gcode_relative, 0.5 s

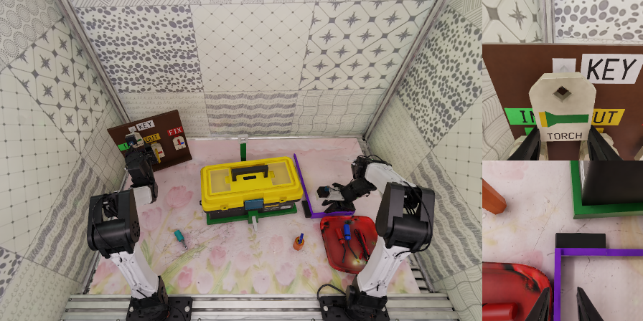R 321 -279 65, -6 54 -84, 100 8 -2, 28. L 524 445 202, 92 40 -5, 40 -92 1, 46. Camera -107 29 895, 62 2 -78, 0 -100 -2

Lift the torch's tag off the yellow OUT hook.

T1 G91 G1 X0.0 Y0.0 Z0.0 A0.0 B0.0 C0.0 S27.6
T2 G91 G1 X7.5 Y2.8 Z-0.2 A0.0 B0.0 C0.0 S0.1
